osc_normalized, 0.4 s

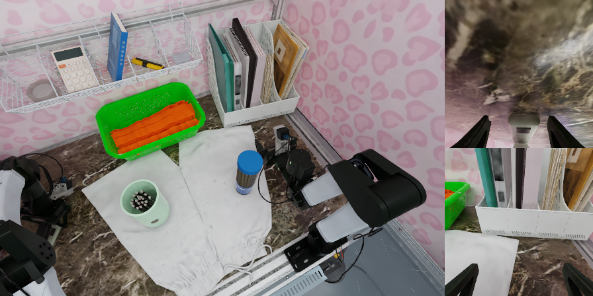R 358 -341 105, 98 -14 -16, -14 -99 3, 93. L 428 412 16, -28 20 -94, -55 -84 -1, 63. Camera 39 0 744, 47 -23 -85, -44 -90 0

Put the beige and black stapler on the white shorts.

[0.000, 0.000, 0.000, 0.000, 0.000, 0.000, -1.00, -0.024, 0.003, -0.019, 0.000, 0.035, -0.008, -0.34]
